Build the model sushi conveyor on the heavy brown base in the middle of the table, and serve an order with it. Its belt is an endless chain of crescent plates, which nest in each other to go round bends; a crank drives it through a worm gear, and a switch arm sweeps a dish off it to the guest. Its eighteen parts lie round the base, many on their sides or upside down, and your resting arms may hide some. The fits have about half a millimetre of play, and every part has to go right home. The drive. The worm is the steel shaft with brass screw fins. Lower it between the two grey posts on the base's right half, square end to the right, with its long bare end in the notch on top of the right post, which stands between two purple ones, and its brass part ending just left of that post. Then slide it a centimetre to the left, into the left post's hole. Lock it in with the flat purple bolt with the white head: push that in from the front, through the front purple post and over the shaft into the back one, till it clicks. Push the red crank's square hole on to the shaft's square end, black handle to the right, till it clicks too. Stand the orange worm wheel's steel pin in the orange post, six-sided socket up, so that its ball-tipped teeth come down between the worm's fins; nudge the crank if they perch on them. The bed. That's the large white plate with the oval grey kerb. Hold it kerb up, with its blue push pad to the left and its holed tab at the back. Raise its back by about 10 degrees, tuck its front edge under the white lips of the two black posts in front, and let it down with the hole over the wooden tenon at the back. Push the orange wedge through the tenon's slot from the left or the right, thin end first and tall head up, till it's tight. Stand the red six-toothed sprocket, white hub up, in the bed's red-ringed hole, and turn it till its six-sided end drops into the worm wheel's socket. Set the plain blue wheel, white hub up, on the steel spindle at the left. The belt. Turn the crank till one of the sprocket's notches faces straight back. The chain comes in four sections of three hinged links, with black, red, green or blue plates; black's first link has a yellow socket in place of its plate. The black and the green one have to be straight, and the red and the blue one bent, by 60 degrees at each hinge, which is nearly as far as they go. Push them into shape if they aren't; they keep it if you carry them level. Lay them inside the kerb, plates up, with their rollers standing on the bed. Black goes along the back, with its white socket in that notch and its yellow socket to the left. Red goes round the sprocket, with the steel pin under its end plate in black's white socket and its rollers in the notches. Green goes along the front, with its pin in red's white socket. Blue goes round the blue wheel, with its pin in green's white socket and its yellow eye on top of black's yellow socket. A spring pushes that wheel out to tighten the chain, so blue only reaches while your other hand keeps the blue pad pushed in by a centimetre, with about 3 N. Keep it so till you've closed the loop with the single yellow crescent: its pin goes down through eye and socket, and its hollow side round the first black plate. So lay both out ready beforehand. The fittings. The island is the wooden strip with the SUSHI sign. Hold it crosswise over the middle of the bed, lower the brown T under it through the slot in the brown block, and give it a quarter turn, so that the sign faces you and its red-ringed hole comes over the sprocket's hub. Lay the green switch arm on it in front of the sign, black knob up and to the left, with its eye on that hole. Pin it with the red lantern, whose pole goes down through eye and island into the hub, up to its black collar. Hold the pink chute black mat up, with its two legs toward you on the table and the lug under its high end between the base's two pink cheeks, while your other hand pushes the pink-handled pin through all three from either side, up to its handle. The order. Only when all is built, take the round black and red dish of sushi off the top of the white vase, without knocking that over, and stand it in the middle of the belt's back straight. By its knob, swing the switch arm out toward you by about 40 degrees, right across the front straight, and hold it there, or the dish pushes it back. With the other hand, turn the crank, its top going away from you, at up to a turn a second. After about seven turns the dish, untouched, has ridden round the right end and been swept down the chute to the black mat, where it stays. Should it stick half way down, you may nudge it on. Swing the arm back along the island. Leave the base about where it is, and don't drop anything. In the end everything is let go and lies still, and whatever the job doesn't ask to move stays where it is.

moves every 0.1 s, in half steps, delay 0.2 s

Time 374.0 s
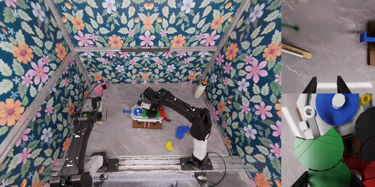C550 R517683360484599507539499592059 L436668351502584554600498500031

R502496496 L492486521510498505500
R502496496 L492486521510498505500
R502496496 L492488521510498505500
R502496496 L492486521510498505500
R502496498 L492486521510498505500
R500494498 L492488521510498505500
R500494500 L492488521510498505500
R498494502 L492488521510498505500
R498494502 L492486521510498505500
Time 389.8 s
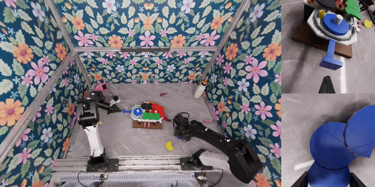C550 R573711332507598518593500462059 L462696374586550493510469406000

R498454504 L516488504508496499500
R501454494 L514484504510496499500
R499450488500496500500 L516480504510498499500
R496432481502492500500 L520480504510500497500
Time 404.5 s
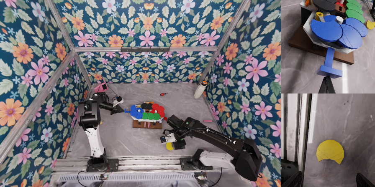C550 R553700314485599491485507599079 L466696374586551496512472405000

R494514495494498501500
R499514492492498499500
R501514490490498499500
R501514488490498499500
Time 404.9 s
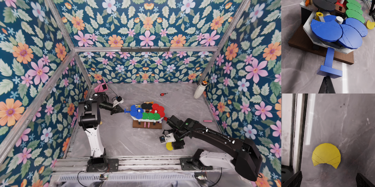C550 R552701315483598493485504599079 L466696374586551496512472405000

R501514488490498497500
R503514488490498497500
R503512488490498497500
R503514488490498497500
R503512488490498497500
R503512488490498497500
R503512488490498497500
R501532488492498497500
R500550486494496497500
R498560486496496498500
R493556491
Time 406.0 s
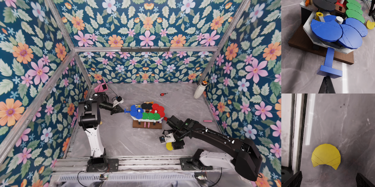C550 R552704314484598492484505599079 L466696374586551496512472405000

R490544499
R490538501
R492528501
R496518502
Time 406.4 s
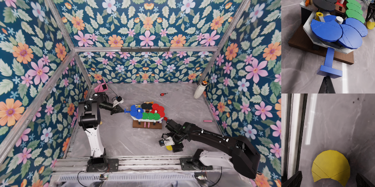C550 R552711313484598492482505598080 L466696374586551496512472405000

R498512500
R502510498
R504512496
R505512494496502496500
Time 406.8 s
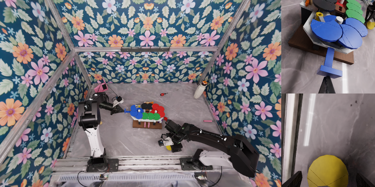C550 R550712313482598493482503598080 L466696374586551496512472405000

R505512494494502495500
R507512495494502495500
R507512495494502495500
R507510495494502495500
R507510495494502495500
R507510495494502495500
R507510495494502495500
R507510495496502496500
R504510496
R504508496
R504508496
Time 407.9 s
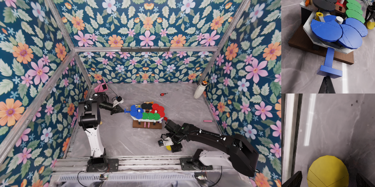C550 R551712313483598493482504598080 L466696374586551496512472405000

R504508496
R504508496
R504508496
R505508494
R504506496
R504504496
hold
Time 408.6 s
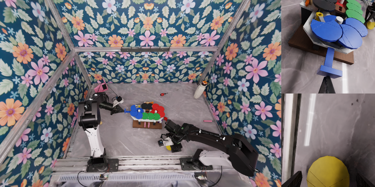C550 R551713313483598492482505598080 L466696374586551496512472405000

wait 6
R500500500498500500494
R500500500498500500494
R500500500498500500488
R500498500500500500488
R500498500500500500488
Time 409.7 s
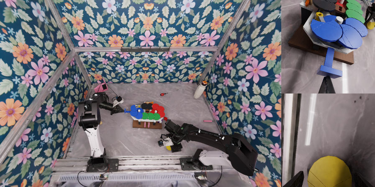C550 R551713312484598492483506598070 L466696374586551496512472405000

R500498500500500500488
R500498502500500502488
R500498502500500502488
R500498500500500502494
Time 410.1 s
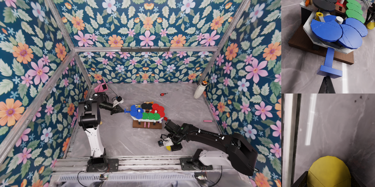C550 R551713312484598491483506598059 L466696374586551496512472405000

R500498500500500500494
R500498500500500500494
R500498502500500502504
hold
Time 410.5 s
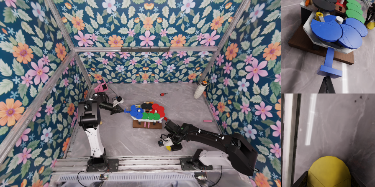C550 R551713313484598491483506598059 L466696374586551496512472405000

hold
hold
hold
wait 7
R498480498
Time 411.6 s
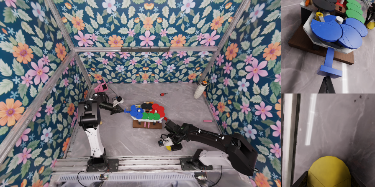C550 R551713313484598491482506598059 L466696374586551496512472405000

R498462498
R498450500
R494442503
R489448511
R486454517498502502500
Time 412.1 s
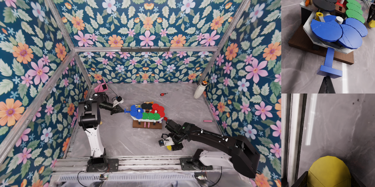C550 R551708313483598492482505598059 L466696374586551496512472405000

R474448533497502506500
R465442544497502510500
R449430563498502516500
R438424572498502520500
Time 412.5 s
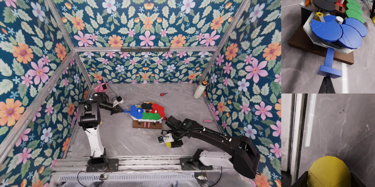C550 R548700317480598492484505599059 L466696374586551496512472405000

R426418587497504524500
R417418594497504526500
R413422599497504528500
R409428601497504530500
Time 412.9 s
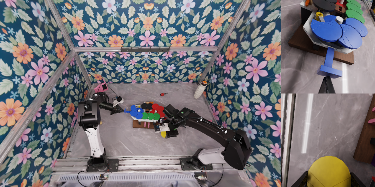C550 R537688332469595494487502599059 L466696374586551496512472405000

R406440604497504532500
R404448608496504534500
R399460614496504534500
R395468617496506536500
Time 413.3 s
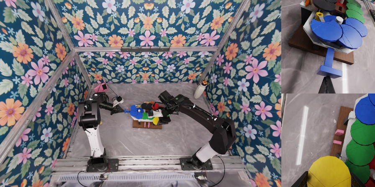C550 R524678349455589495490501599059 L466696374586551496512472405000

R395480617498506536500
R399490614498508536500
R408498603498508534500
R415504595499508530500
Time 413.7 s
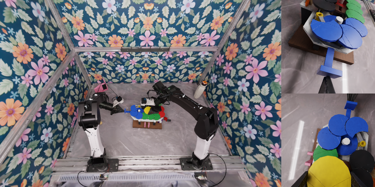C550 R509675368442581495492500600059 L466696374586551496512472405000

R431512577499506526500
R443518562500506522500
R461524540500504516500
R471522527501504512500
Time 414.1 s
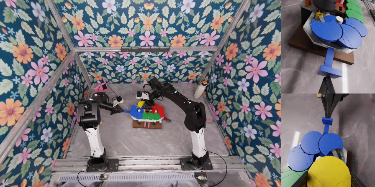C550 R500679380433574496495501600059 L466696374586551496512472405000

R478512520501502510500
R482512514499502508500
R487512511
R489514509
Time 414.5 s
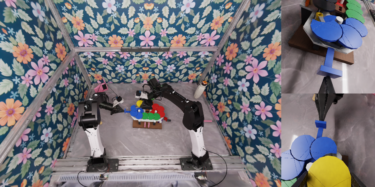C550 R498680382430572498496499600059 L466696374586551496512472405000

R489516507
R491516507
R491514507
R491514507
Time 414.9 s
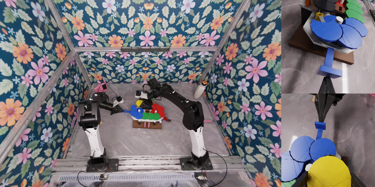C550 R497680382430571498496499600059 L466696374586551496512472405000

R489514507
R491514507
R491514507
R491514509
R489514507
R489514507
R491514507
R491514509
R491514507
R491514507
R491514507
R491514507
R491514507
R491514507
R493512505
R496506504
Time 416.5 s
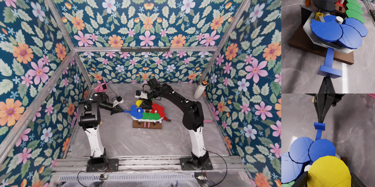C550 R497680383429571498496500600059 L466696374586551496512472405000

hold
R498496502
R498496502
hold
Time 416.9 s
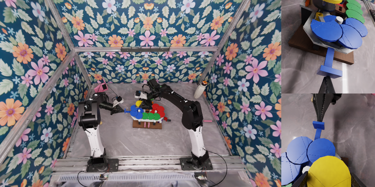C550 R496682383429571497497501600059 L466696374586551496512472405000

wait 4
R498508502
R496518504
R496526504
R496530502498498498500
R498524500
R498516498
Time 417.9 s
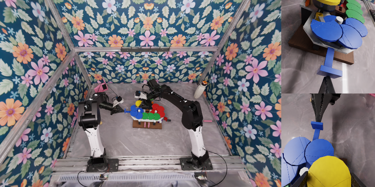C550 R496684384429570498497500600059 L466696374586551496512472405000

R498504498
hold
hold
hold
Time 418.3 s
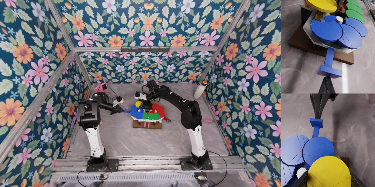C550 R496686384429571497497501600059 L466696374586551496512472405000

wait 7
R500506498
R498512498502498500500
R500518498
R500520498
R500520498
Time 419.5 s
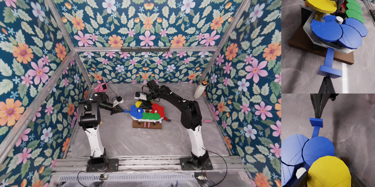C550 R496687384429571497496501600059 L466696374586551496512472405000

R500520500
R500522500
R500520500
R500516500
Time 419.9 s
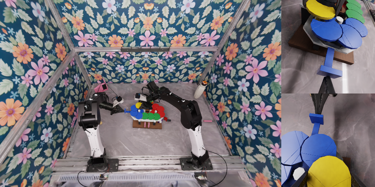C550 R496690384429571497496500600059 L466696374586551496512472405000

R500510500
R500508500
R500506500
R500506500
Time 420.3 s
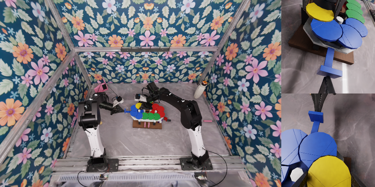C550 R496691384429571497495500600059 L466696374586551496512472405000

R500506500
R500506500
R500506500
R500506500
R500506500
R500506500
R500504500
R500504500
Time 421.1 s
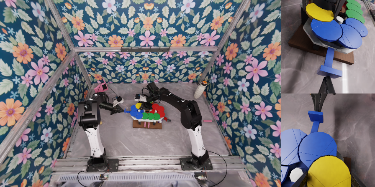C550 R496691384429571497495500600059 L466696374586551496512472405000

R500504500
R500504500
R500504500
R500504500
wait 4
R502502500
R502500500
R502500500500500500514
R502500498500500500507
hold
R505502492
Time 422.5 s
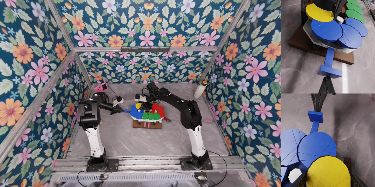C550 R495691385428570498496498600069 L466696374586551496512472405000

R505498494
R505498494
R505498494
R505498494
R505498494
R505498494
R505498494
R505498494
R505498494
R505498494
R505498494
R505498494
R505498494
R502498496
R502498496
R502498496
R502498496
R502498496
R502498496
R502498496
R502498496
R502498496
R508488497 L496498500
R516480498 L488498501
R522468498 L474492501
R528458497 L458488501
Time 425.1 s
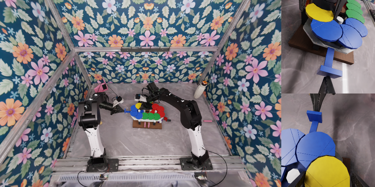C550 R496691384429570497496499600065 L466696374586551496511473404000

R530442499 L447492504496500504500
R528426503506500505500 L441502502493500507500
R519416510509500509500 L445520490482496520500
R514410518513500511500 L450530476468494533500
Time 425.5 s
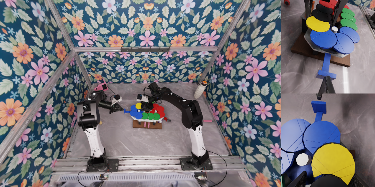C550 R502691382433573493496506600065 L465688375589546497509475404000

R516416516513506511500 L450536464456488550500
R521422510513512511500 L444536456446482567500
R538424504511524509500 L431534448441470584500
R552428502511534507500 L421538447435458596500
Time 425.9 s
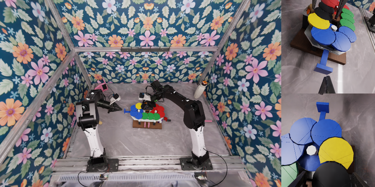C550 R506685381433574493497506600065 L462688372585552494517463409000

R572426504511550505500 L406546454436442604528
R587424510514560504500 L391552464442428610528
R606422509514572502500 L378554477456416610518
R616422511514580500500 L370550490468406611500
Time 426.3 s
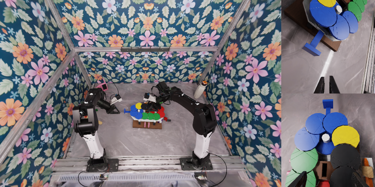C550 R518680373434575502514510598065 L458687363563576489548450428027

R624428507514584498500 L363542503482398609500
R628434506512588497500 L358536515494392606500
R634444505510590497500 L355528522509388602500
R639452501508590497500 L354520526520384597500
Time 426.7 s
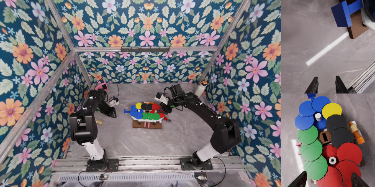C550 R538672367443578525549508587065 L448691358531595493587468462027

R643460495505590494500 L356510533534382592500
R646466490505590494500 L355502537545380587500
R640472489505586492500 L359494539556380580500
R636478487503584492500 L361484541566378578500
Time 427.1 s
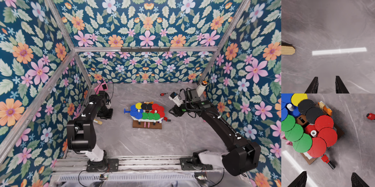C550 R559668362462581545581506559065 L437694356499600504600500507027

R620482491505574492500 L365476540575380571500
R611484494505568494500 L369470536583382567500
R593486498507556495500 L378466533586390562500
R580484503511548495500 L386462530586398558500
